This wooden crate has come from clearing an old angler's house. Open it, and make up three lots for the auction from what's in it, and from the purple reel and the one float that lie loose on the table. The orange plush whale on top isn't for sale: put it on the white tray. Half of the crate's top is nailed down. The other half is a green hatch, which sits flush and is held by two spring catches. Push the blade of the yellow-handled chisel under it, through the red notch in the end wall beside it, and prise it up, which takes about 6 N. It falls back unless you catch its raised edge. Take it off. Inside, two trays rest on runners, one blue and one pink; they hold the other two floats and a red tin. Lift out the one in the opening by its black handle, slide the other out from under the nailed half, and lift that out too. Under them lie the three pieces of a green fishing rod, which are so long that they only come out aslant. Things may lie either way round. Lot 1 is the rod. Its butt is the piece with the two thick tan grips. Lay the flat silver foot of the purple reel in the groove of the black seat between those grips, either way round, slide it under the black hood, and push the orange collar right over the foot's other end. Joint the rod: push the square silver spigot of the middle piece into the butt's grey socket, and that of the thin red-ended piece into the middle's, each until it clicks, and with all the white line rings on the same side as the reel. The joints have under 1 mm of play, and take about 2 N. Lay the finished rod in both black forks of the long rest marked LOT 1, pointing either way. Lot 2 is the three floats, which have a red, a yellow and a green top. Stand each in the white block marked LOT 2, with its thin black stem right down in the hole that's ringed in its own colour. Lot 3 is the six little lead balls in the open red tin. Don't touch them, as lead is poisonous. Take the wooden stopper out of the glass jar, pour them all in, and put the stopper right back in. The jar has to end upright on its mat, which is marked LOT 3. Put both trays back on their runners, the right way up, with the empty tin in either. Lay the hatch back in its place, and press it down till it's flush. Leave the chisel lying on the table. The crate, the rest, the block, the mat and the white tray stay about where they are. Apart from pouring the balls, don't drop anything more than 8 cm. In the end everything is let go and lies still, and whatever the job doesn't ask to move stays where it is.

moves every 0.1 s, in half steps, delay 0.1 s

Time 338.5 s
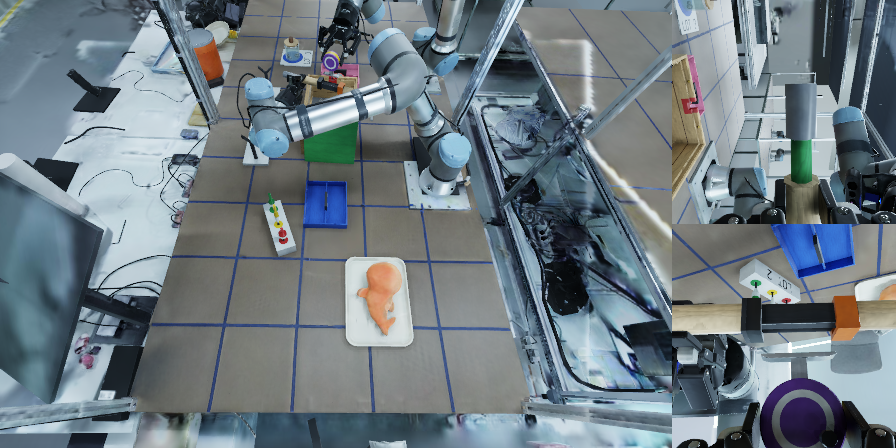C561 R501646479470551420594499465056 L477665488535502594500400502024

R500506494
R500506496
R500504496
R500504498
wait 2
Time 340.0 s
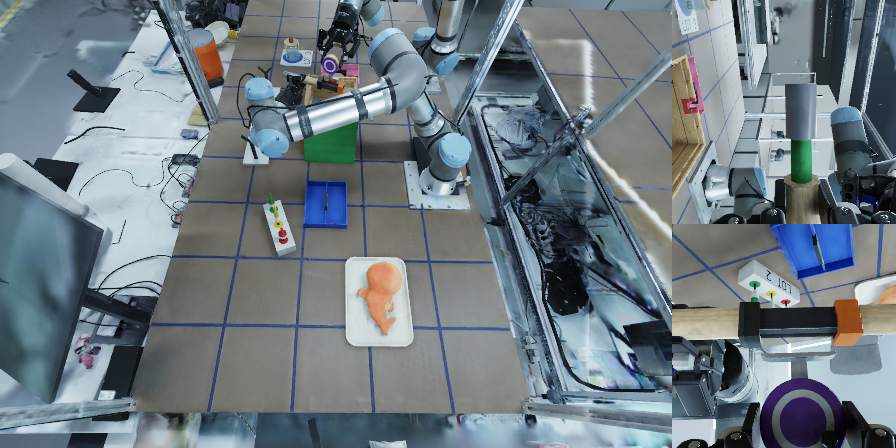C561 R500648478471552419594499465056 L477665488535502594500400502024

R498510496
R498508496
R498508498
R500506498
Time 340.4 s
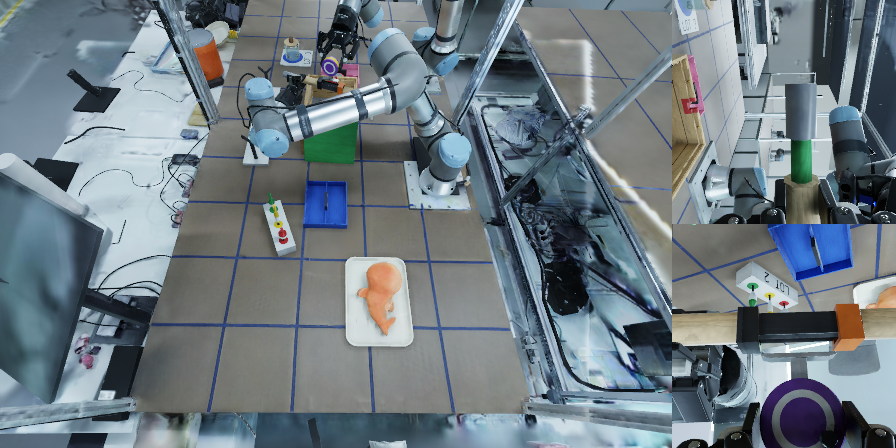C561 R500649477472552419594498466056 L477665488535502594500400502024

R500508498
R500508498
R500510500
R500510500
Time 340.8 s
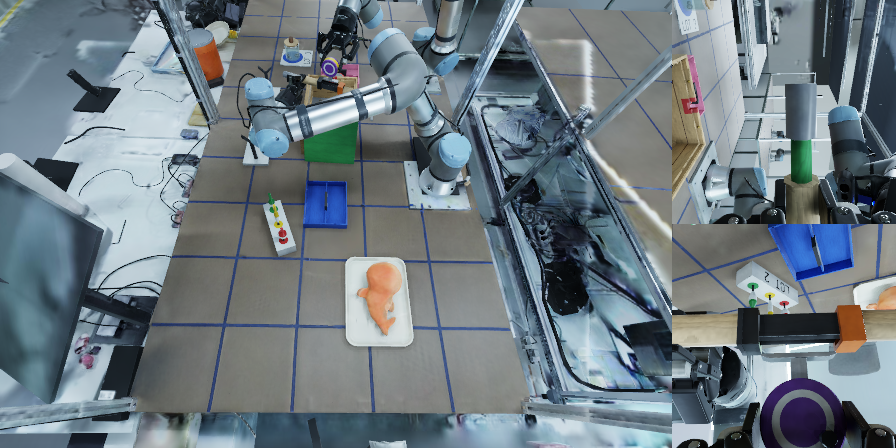C561 R500649477471552419594499466056 L477665488535502594500400502024

R502510500
R502510500
R502510500
R502512500
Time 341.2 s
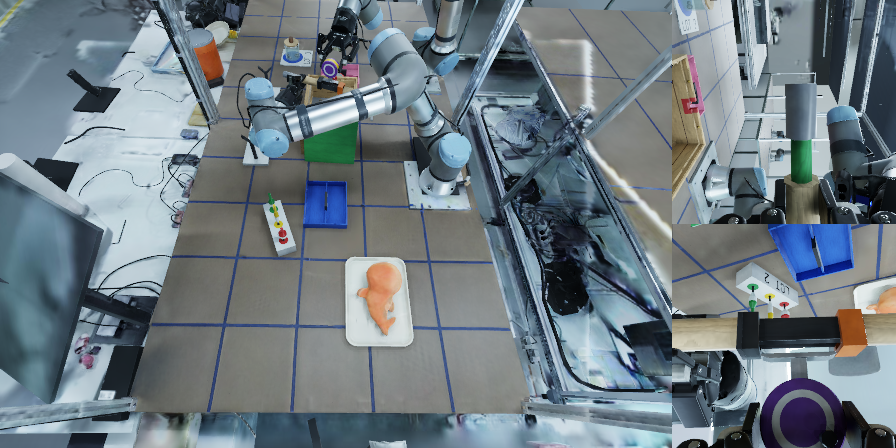C561 R500650477471552419594499466056 L477665488535502594500400502024

R500510500
R500508500
R500506500
hold
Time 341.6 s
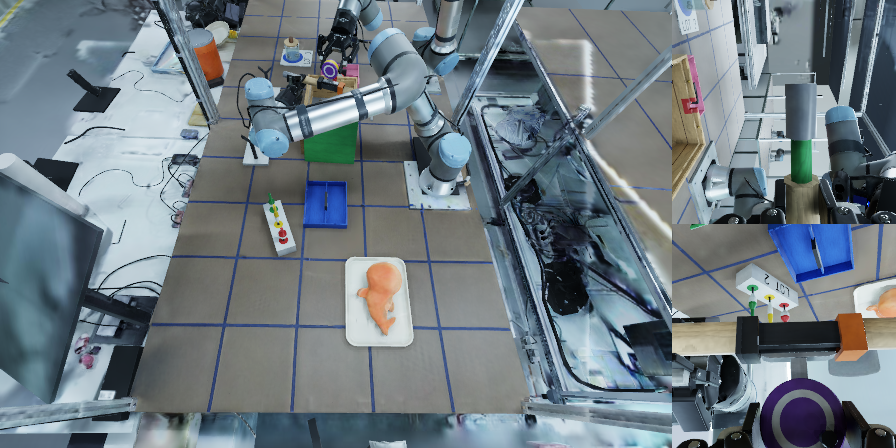C561 R500651477472552419594499466056 L477665488535502594500400502024

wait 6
R500500500
R500502500
hold
R500504500
R500506500
R500506500
R498506500
R496504500
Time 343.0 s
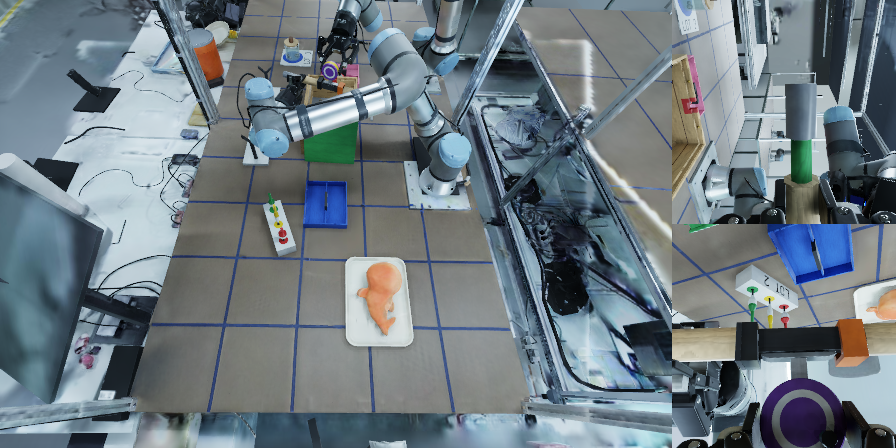C561 R500652477472552419594499466056 L477665488535502594500400502024

R496504502
R496502502
R494500502
R492500504
R492500504
R490500504
R490500504
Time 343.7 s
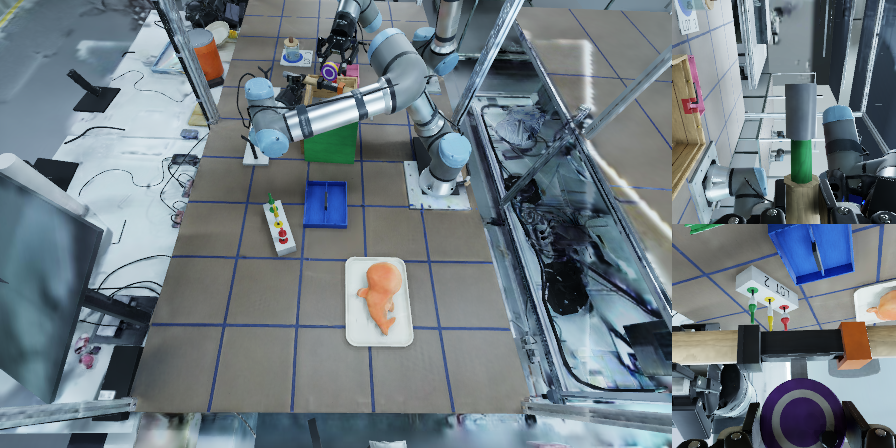C561 R500653477472552419594498466056 L477665488535502594500400502024

R488500504
R490500504
R490500504
R490500504
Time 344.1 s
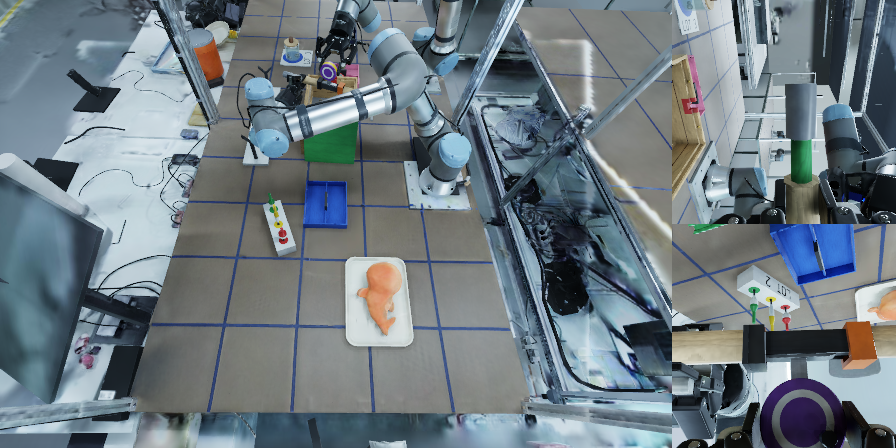C561 R499653477472552419594499466056 L477665488535502594500400502024

R490500504
R490500504
R490500504
R490500504
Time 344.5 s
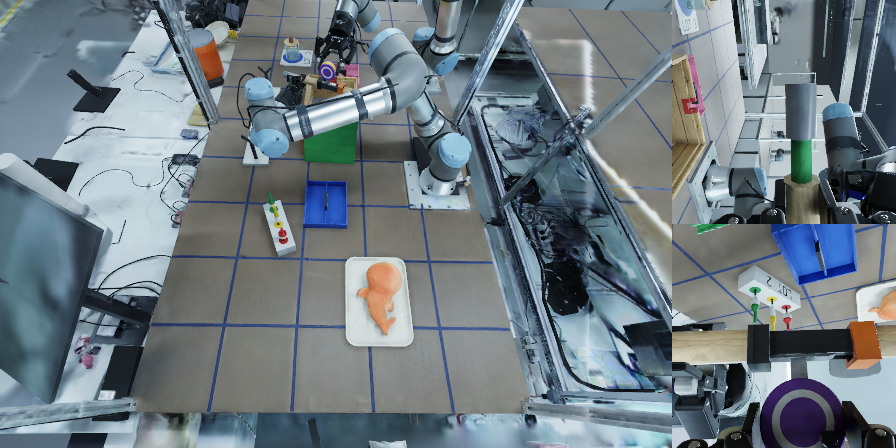C561 R498653478472552419594499466056 L477665488535502594500400502024

R492500504
R494500502
R496500502
hold
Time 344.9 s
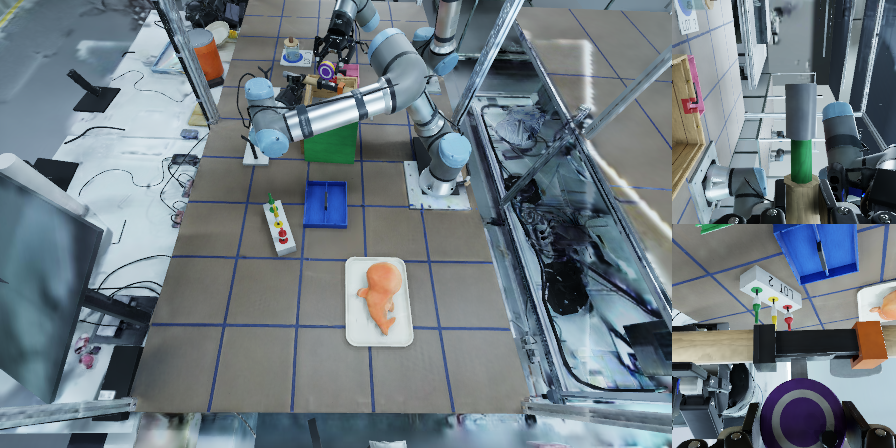C561 R497653478472552419594499466056 L477665488535502594500400502024

hold
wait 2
R498500500500502500514
R498500500500502500514
R498500500500502500514
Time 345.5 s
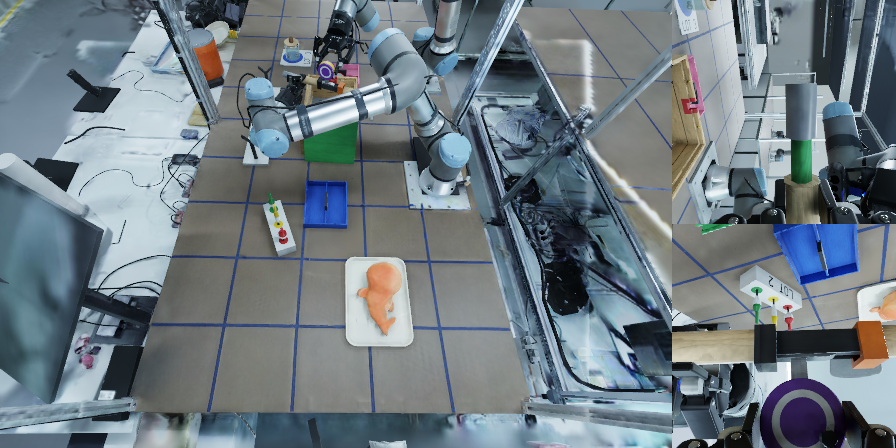C561 R497653478472552419594498466056 L477665488535502594500400502024

R500500500500500500514
R500500500500500500513
hold
hold
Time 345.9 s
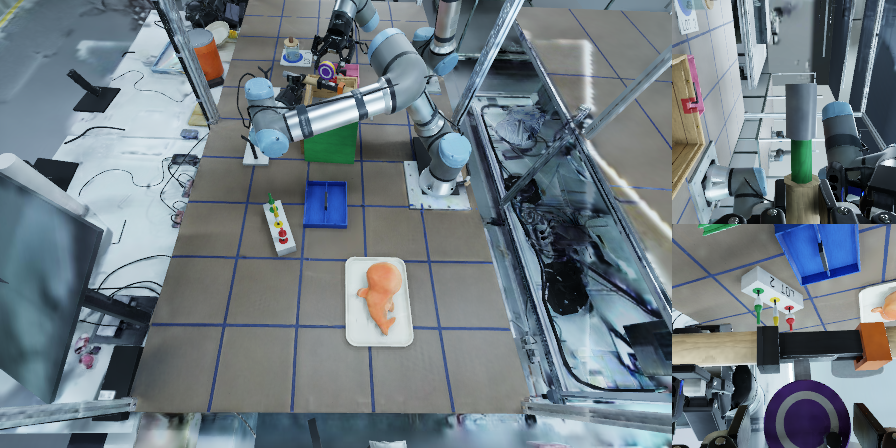C561 R497653478471552419594498466070 L477665488535502594500400502024

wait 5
R504500512
R509500524
R513500534
R515502542
R517502544
R517504544
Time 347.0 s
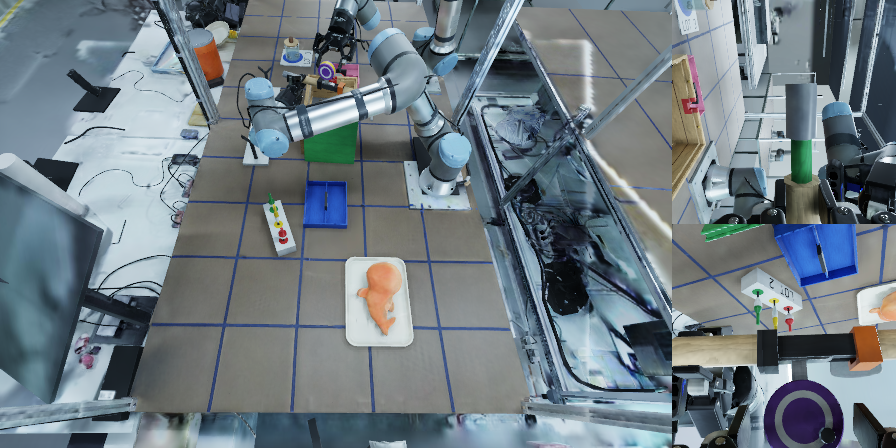C561 R498653482472552419594498466070 L477665488535502594500400502024

R517504544
R519504544
R517504538
R521508529500500500460
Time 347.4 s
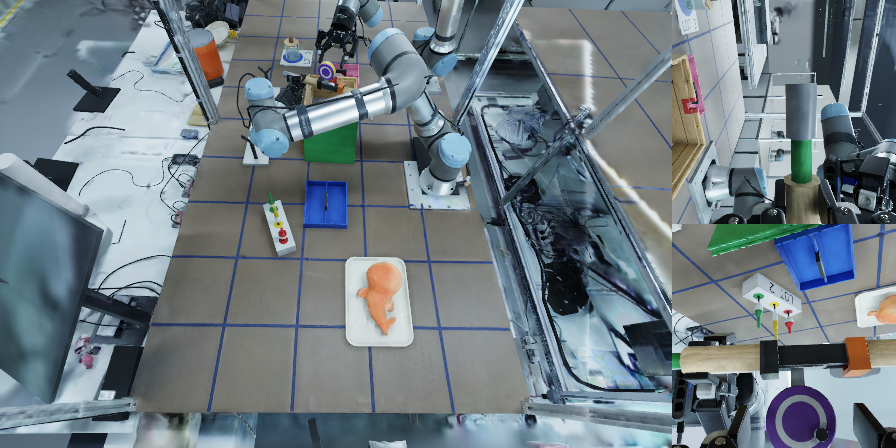C561 R500653487472552419594498466070 L477665488535502594500400502024

R525510519500500500460
R530514505500500500460
R534516495
R538516485500500500460
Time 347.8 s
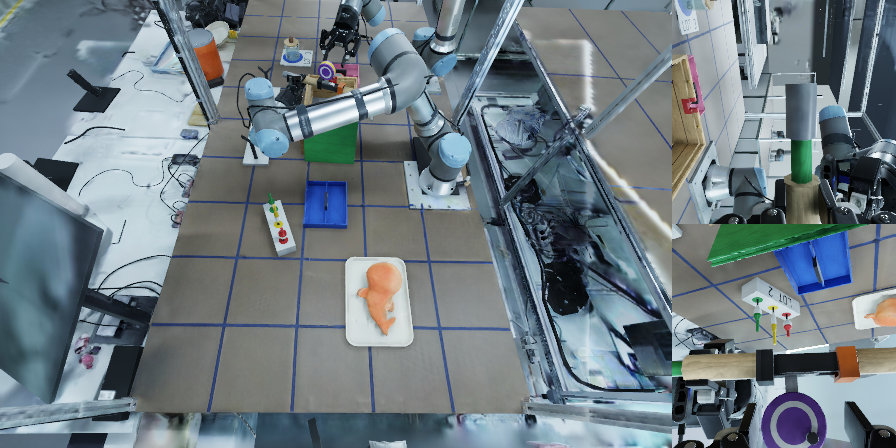C561 R503654489472551419594498466052 L477665488535502594500400502024

R534516483502500500460
R535516479502500500469
R535516477502500500470
R535518477500500500477
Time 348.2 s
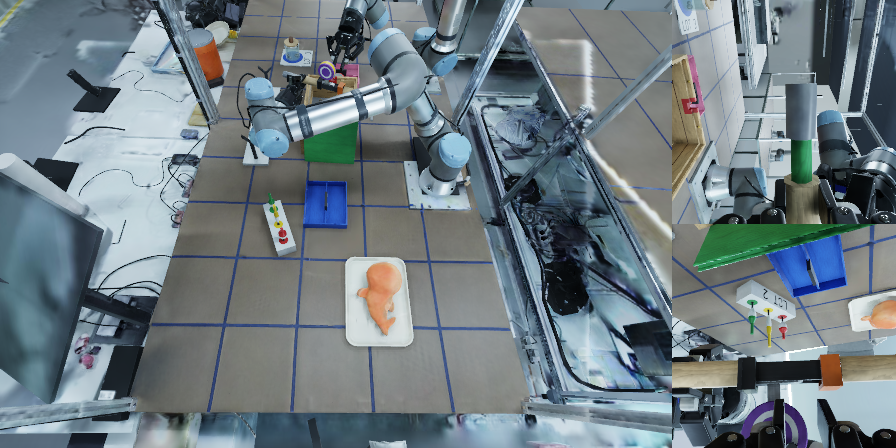C561 R507656488471552419594499466016 L477665488535502594500400502024

R535518477500500500490
R535516477
R531516479
R526514481
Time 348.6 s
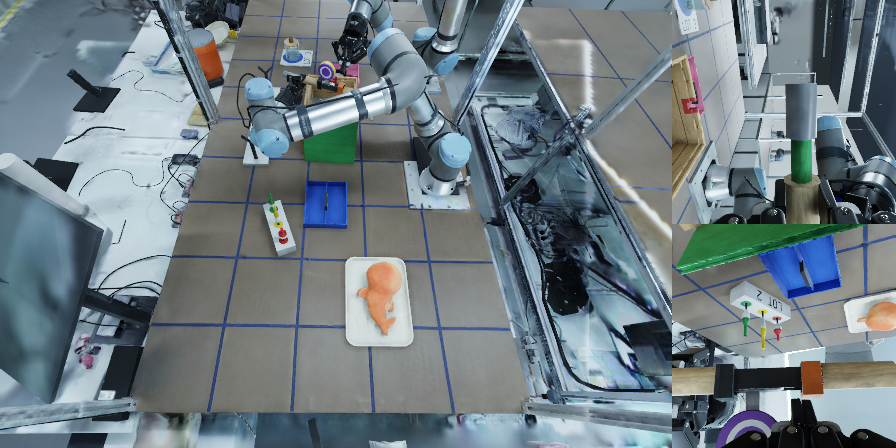C561 R511657485471552419594499466000 L477665488535502594500400502024

R524514483
R520514483
R518516484
R516516484
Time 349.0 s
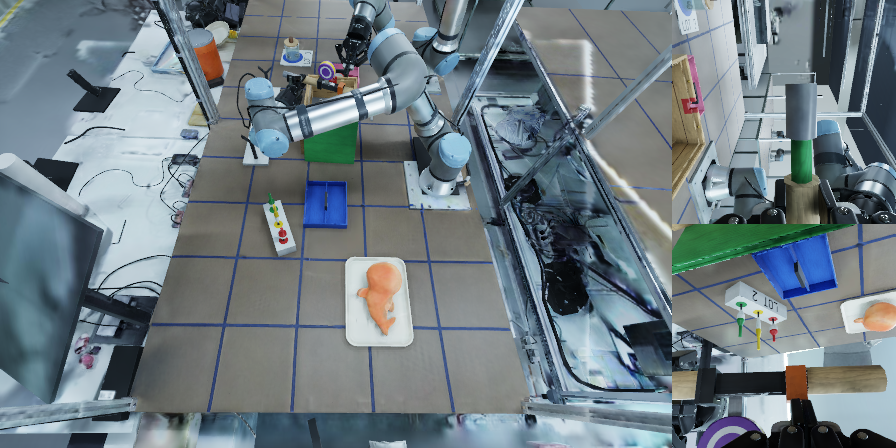C561 R514658483471552419594499466000 L477665488535502594500400502024

R516514484
R512512486
R510512486
R508512486
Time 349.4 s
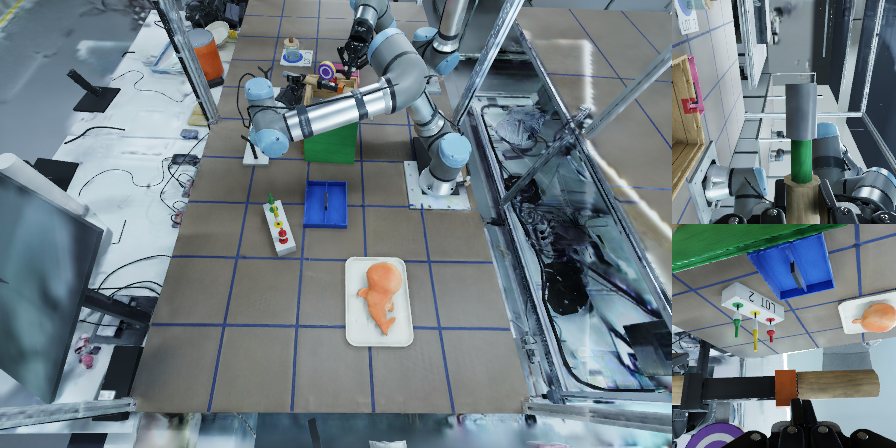C561 R515659481471552419594499466000 L477665488535502594500400502024

R506512486
R504512488
R502510488
R502508490
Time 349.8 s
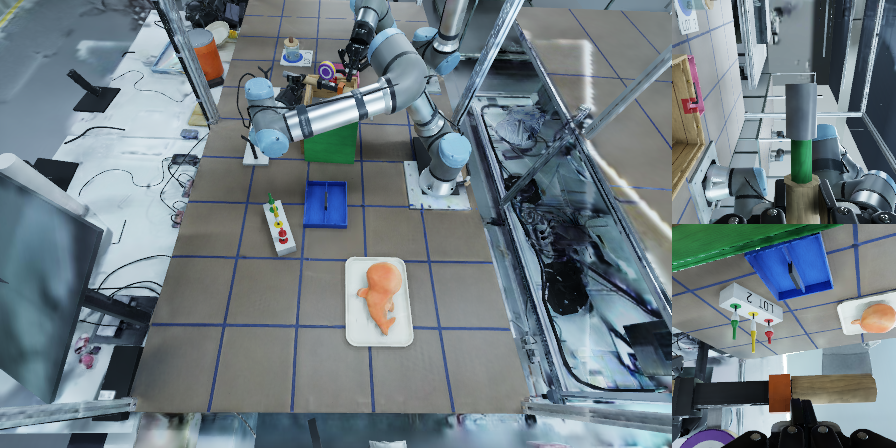C561 R516661480471552419594499466000 L477665488535502594500400502024

R502506490
R502506490
R502506490
R502506490
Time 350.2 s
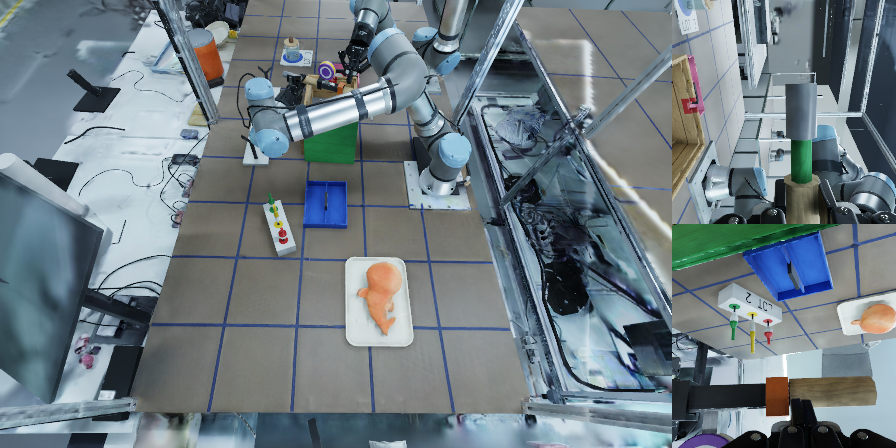C561 R516661479471552419594499466000 L477665488535502594500400502024

R502506490
R502506492
R502506492
R502506492
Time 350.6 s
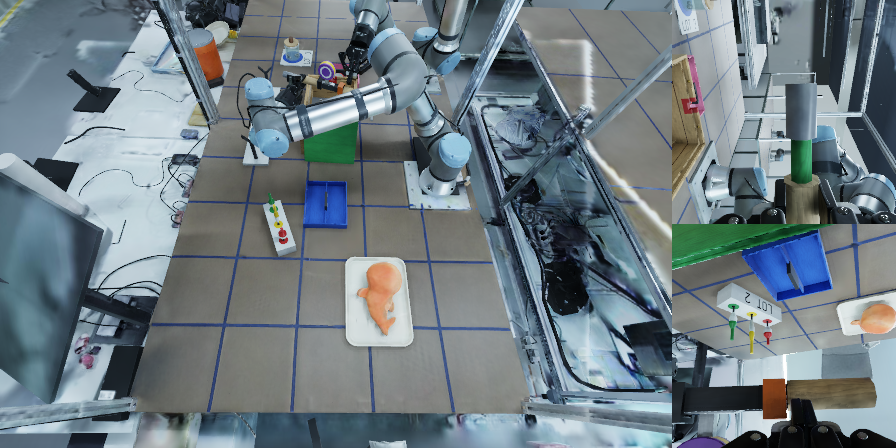C561 R516662478471552419594499466000 L477665488535502594500400502024

R502506492
R502506490
R500506492
R500504494
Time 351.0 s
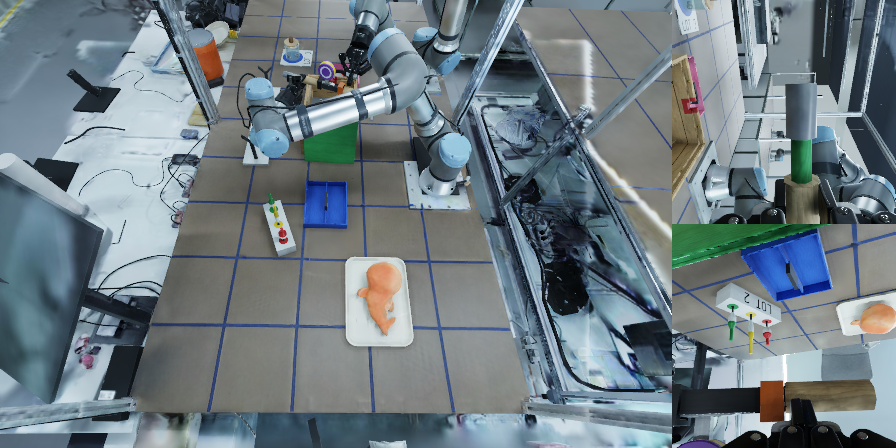C561 R517662477471552419594499466000 L477665488535502594500400502024

R500504496
R500502496
hold
R500502496502498502500
R498504496
R496504496
